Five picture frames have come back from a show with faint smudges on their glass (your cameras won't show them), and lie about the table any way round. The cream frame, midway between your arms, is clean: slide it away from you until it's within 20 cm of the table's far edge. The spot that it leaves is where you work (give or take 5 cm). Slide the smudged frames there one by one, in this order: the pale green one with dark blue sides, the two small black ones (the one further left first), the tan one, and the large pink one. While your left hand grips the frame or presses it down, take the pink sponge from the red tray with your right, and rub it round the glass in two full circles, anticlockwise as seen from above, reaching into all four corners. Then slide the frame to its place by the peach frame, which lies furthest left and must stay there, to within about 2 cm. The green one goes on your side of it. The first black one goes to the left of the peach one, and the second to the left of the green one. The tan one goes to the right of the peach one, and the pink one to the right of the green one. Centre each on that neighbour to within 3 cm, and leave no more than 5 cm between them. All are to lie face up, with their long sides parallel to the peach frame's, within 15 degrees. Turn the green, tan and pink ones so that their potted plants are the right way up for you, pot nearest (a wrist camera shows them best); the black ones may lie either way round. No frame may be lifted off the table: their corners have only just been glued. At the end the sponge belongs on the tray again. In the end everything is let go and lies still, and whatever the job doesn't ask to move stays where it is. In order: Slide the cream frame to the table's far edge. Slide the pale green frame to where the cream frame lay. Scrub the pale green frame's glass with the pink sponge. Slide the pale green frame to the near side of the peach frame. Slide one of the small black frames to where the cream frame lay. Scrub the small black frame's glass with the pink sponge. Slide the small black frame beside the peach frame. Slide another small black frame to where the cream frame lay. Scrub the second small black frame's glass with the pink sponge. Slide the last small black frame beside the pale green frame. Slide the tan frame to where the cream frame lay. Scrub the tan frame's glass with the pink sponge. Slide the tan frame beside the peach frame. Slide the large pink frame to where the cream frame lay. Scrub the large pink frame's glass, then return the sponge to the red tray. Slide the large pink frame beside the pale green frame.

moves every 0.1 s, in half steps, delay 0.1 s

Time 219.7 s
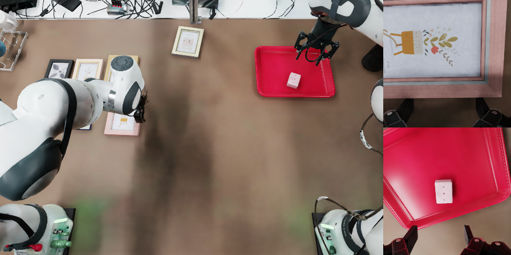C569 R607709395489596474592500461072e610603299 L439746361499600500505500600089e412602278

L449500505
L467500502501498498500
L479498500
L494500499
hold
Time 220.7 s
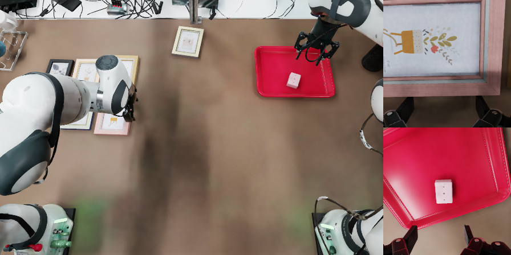C569 R607709395489596474592500461072e610603299 L430745362500600501504499600089e407598279

L516410496
L529392494
L533390494
L534408497
L529422498
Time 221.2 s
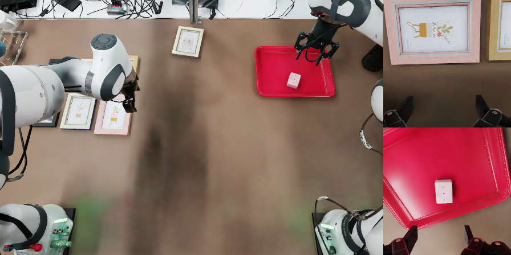C569 R607709395489596474592500461072e610603299 L438720361501600501505499600089e398589271

L515452497
L511468497
L501490498
hold
hold
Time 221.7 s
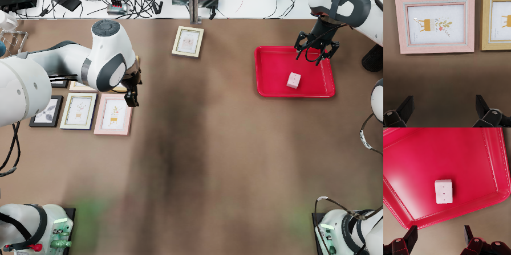C569 R607709395489596474592500461072e610603299 L442710361500600501504499600089e394586268

hold
hold
hold
hold
hold
hold
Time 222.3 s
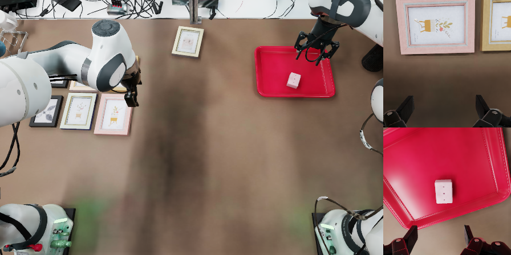C569 R607709395489596474592500461072e610603299 L442710361500600501504499600089e394586268

hold
hold
hold
hold
hold
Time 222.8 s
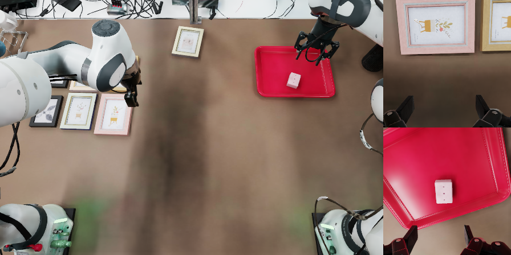C569 R607709395489596474592500461072e610603299 L442710361500600501504499600089e394586268

done
